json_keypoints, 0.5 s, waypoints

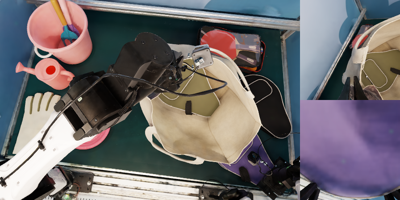R 96 -472 15, -14 -16 -98, 78 -62 -1, 97. L 369 -38 390, 69 -52 -51, -73 -46 -51, 7. Camera 150 7 803, 25 2 -97, 11 -99 1
{"right": {"points": [113.0, -452.3, 131.6, 50.0, -435.7, 15.2, 141.2, -508.3, 13.9]}, "left": {"points": [286.3, 24.5, 451.1, 358.7, -44.5, 383.4, 378.6, -31.9, 397.4]}}

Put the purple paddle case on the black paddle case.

{"right": {"points": [113.5, -452.8, 131.3, 70.1, -451.9, 14.4, 123.2, -494.1, 14.0]}, "left": {"points": [286.5, 24.5, 451.0, 361.6, -42.8, 385.3, 376.1, -33.6, 395.5]}}
